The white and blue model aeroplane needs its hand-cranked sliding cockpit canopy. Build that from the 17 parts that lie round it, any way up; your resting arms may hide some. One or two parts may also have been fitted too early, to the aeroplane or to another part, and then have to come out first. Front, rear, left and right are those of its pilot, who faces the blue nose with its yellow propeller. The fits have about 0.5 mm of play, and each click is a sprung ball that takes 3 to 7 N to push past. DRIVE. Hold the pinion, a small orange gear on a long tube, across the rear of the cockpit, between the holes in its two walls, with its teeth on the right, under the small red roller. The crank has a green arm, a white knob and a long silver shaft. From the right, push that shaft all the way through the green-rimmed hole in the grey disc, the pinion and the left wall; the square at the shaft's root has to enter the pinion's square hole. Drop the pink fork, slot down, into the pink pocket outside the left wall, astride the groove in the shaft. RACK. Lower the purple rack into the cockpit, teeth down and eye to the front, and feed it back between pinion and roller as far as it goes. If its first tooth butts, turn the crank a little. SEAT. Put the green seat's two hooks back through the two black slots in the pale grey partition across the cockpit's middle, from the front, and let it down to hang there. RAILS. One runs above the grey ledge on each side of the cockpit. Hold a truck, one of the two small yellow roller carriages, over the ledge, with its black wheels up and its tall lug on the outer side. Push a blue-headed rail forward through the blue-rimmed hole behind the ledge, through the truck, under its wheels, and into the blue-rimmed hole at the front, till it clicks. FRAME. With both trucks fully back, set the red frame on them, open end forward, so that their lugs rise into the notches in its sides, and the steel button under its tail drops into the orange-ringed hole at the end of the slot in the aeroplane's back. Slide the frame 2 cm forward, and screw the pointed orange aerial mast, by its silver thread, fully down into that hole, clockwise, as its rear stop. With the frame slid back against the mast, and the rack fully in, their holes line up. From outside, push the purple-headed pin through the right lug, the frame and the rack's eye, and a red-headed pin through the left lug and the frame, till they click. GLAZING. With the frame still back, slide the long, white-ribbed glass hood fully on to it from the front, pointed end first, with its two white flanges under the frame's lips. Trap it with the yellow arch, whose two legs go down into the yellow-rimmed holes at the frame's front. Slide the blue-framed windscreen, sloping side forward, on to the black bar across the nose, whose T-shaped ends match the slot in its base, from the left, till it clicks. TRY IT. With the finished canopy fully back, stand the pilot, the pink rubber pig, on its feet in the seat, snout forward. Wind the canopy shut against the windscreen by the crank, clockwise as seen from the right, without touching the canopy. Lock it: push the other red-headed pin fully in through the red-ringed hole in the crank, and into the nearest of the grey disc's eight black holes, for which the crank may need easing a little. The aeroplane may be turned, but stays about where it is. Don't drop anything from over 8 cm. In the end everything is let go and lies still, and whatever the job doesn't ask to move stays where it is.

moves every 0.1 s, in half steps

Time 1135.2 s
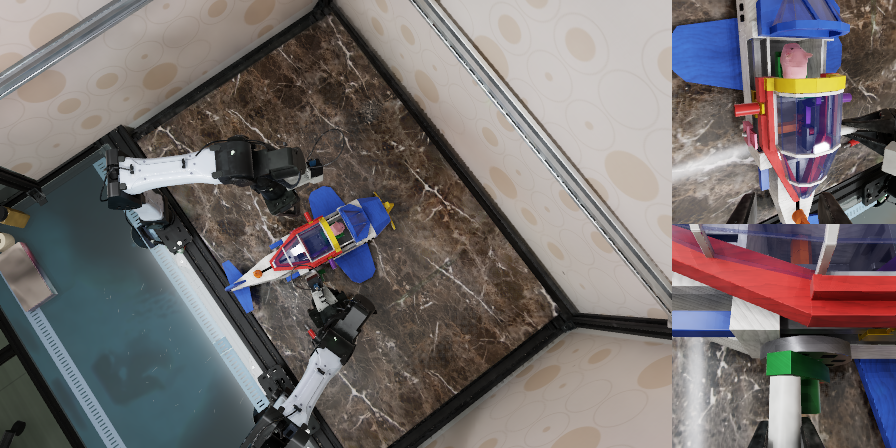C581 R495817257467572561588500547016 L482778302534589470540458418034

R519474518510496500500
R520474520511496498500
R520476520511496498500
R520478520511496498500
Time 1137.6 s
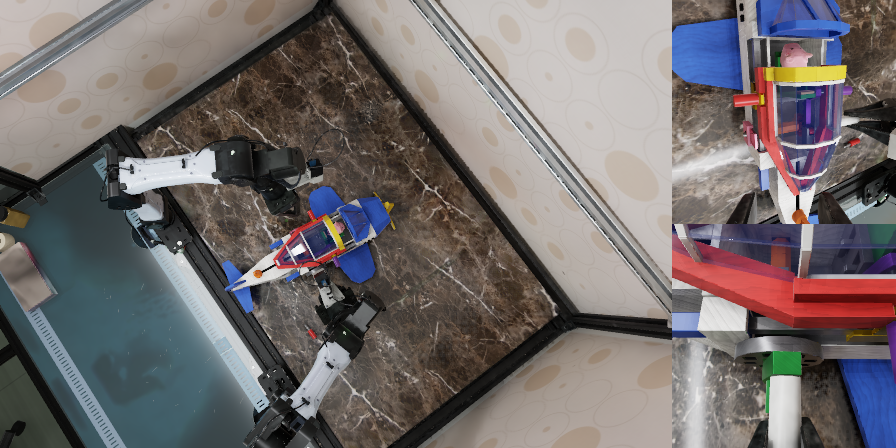C581 R499816259466572560588502548016 L482778302534589470540458418034

R512486514508498496500
R516488516508498496500
R520490520508498496500
R520490520509500494500
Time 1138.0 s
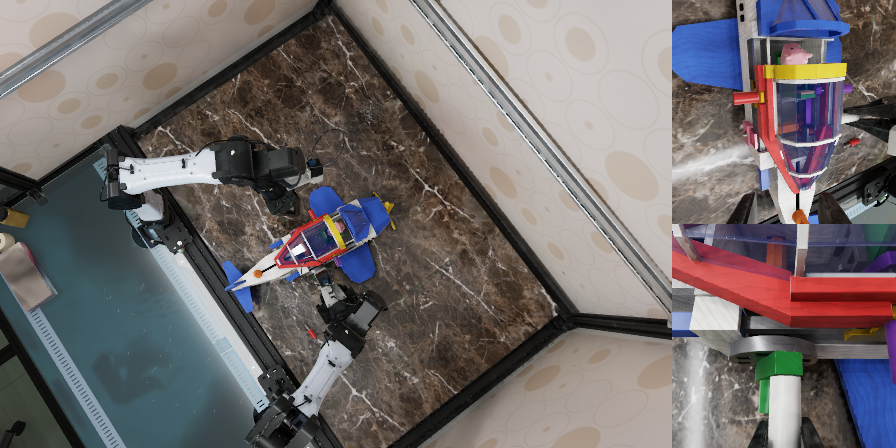C581 R500817259465572560588502548016 L482778302534589470540458418034

R520492520509500494500
R522494521509498494500
R525496520509498494500
R526498521509500494500
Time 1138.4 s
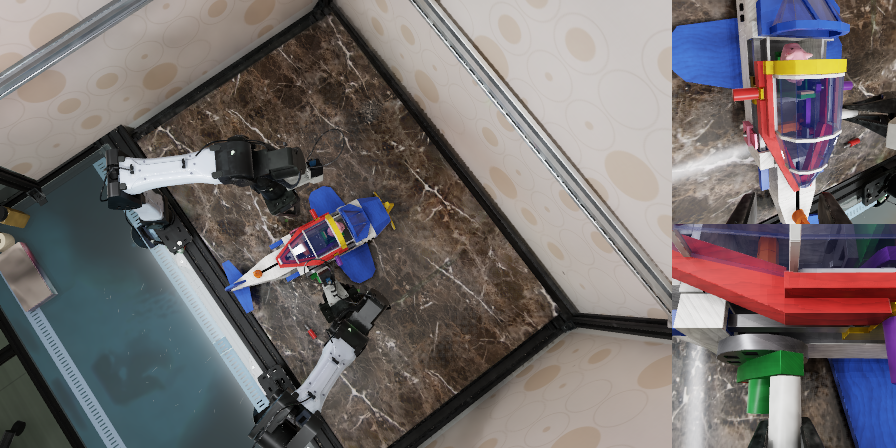C581 R502817260465572560588503548016 L482778302534589470540458418034

R525500520509500494500
R525500520509500494500
R518502516506500495500
R512504511506500495500
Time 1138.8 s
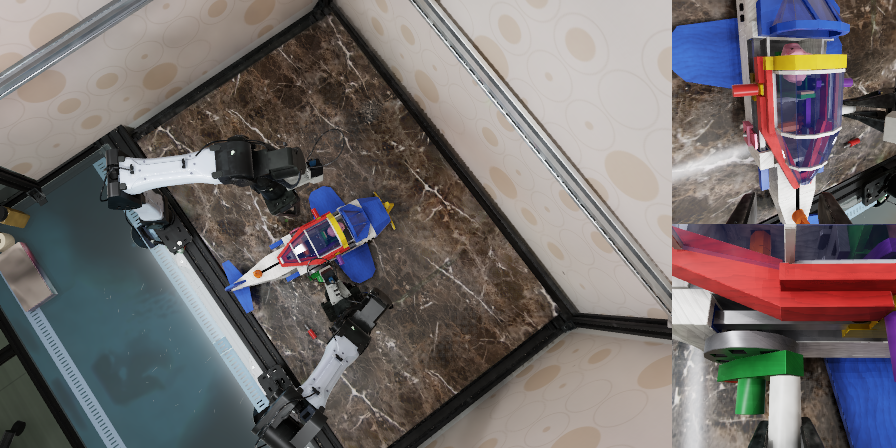C581 R503819261464571560588503548016 L482778302534589470540458418034

R508504506503500495500
R507506505503500495500
R508512506503500495500
R510518507503500495500
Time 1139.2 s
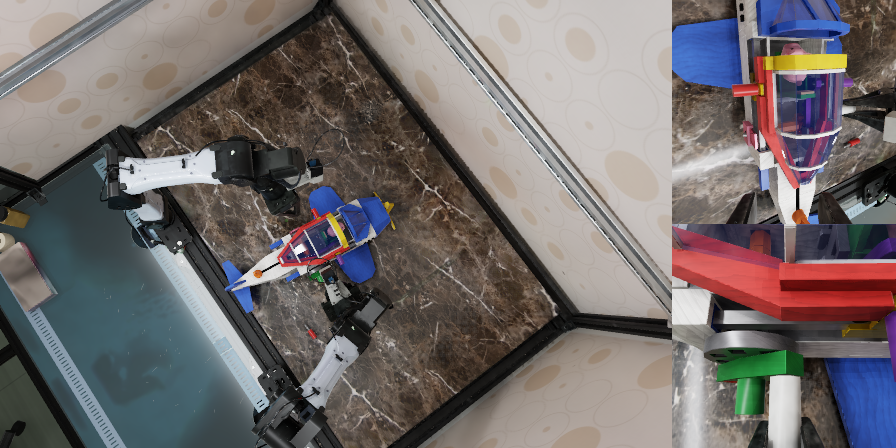C581 R503819261464571561588503548016 L482778302534589470540458418034

R513520507503500495500
R511524505503500495500
R509526504
R509526504
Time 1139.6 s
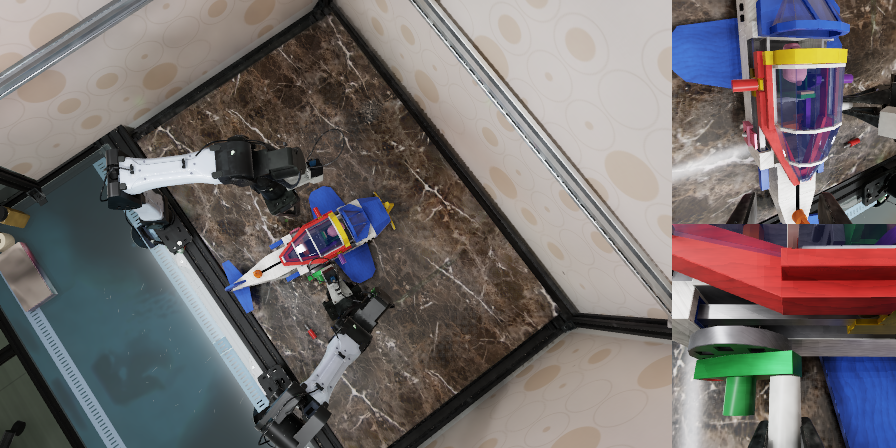C581 R504821261465571561588503548016 L482778302534589470540458418034

R504522505
R499516504502500497500
R498518503
R498524503
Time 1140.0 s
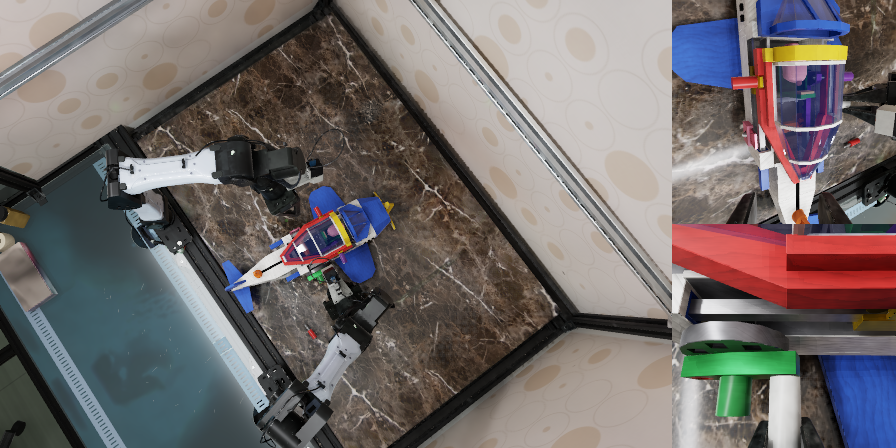C581 R504822262465571561588502548016 L482778302534589470540458418034

R498526503
R496530499
R494530498
R492530497
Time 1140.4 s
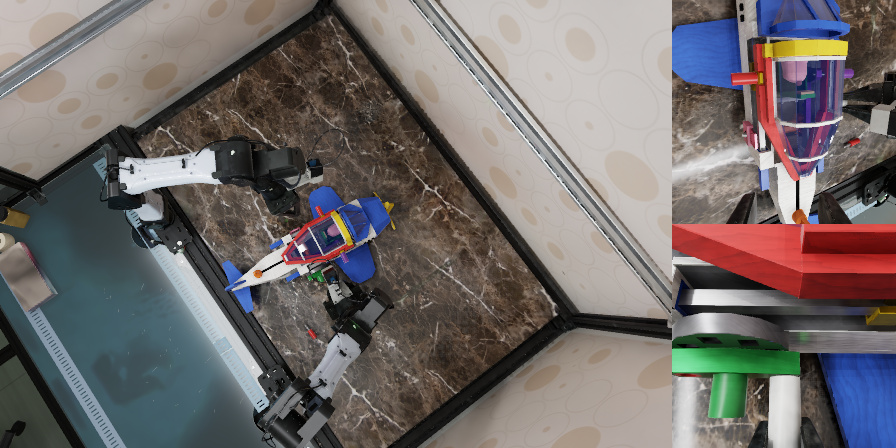C581 R504824262466570562588500548016 L482778302534589470540458418034

R488530496
R485530494
R483530493
R480530490
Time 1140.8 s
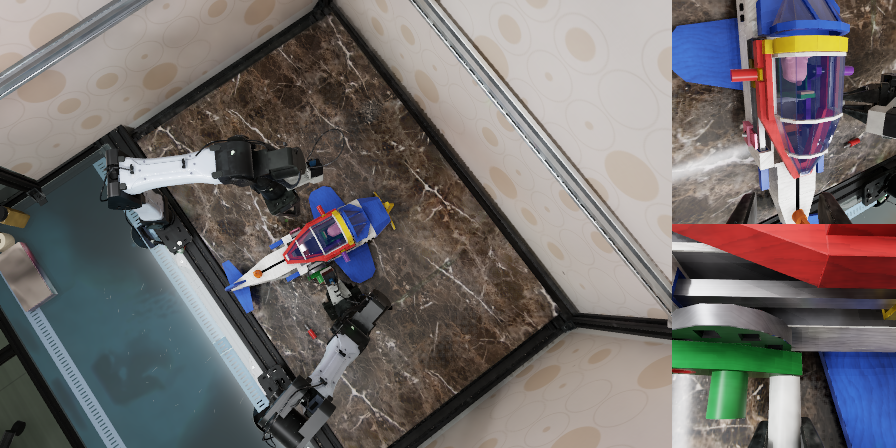C581 R504825262467569564588498548016 L482778302534589470540458418034

R477530488
R477530488495498504500
R475528487495498504500
R479524488493500503500
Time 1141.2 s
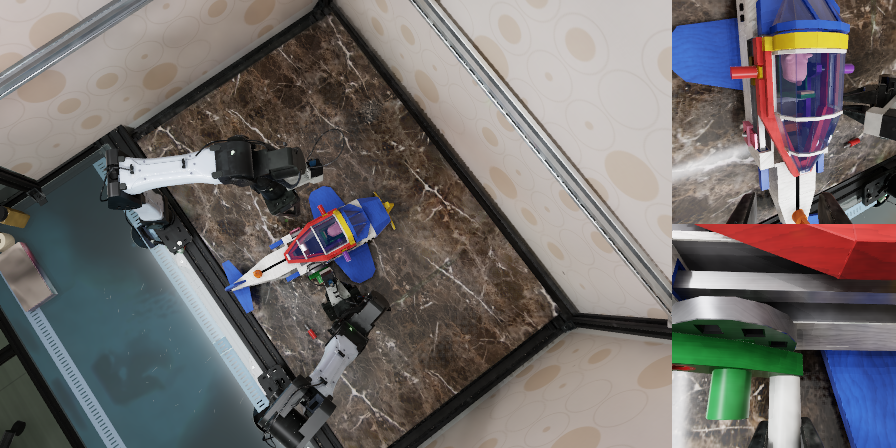C581 R503826261467569565588497547016 L482778302534589470540458418034

R482524487492500501500
R482522487490500503500
R484520488490500503500
R484520488490500503500
R482522487490500503500
R482522487490500503500
R484520488490500503500
R482522487490500503500
R482522487490500503500
R484520488490500503500
R484520488490500503500
R482522487490500503500
R482522487490500503500
R484520488490500503500
R482522487490500503500
R484520488490500503500
R482520487490500503500
R484520488490500503500
R484522488490500503500
R482522487490500503500
R482522487490500503500
R484520488490500503500
R484520488490500503500
R484520488490500503500
R484522488490500503500
R484520488490500503500
R482522484490500503500
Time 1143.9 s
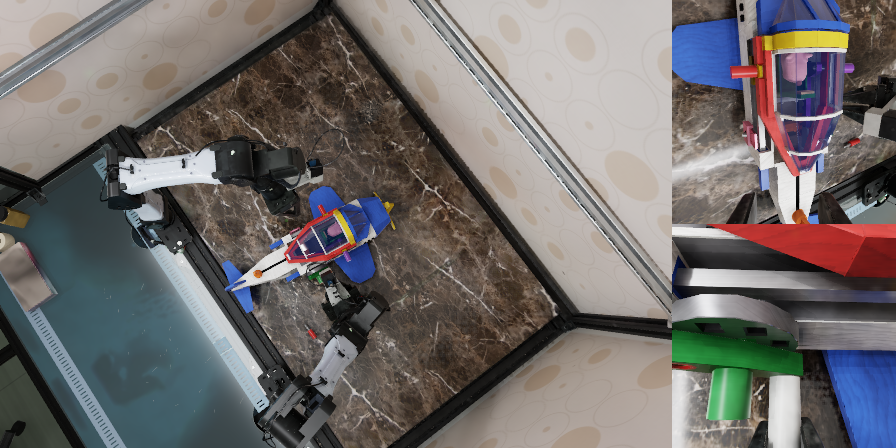C581 R503827261467569565588497547016 L482778302534589470540458418034

R481524482489500505500
R480526480488500506500
R479526478488500506500
R477528476485500507500
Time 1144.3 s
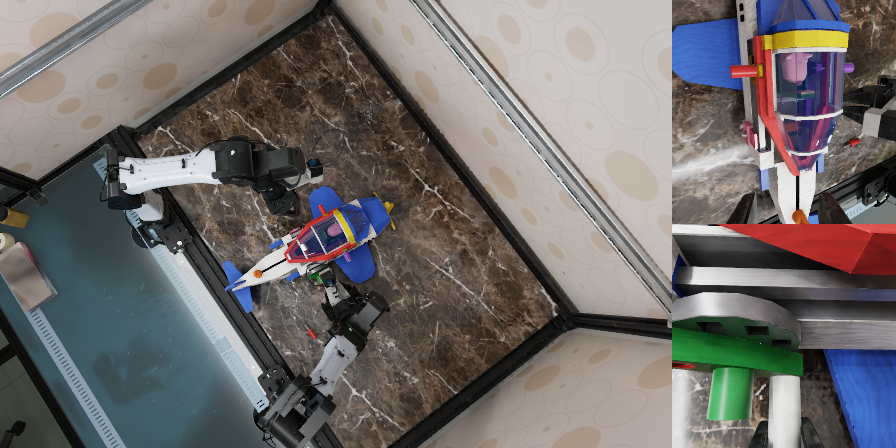C581 R503827261467569565588497547016 L482778302534589470540458418034

R475530473484498508500
R475530473484498508500
R475530470484498508500
R475530473486500510500
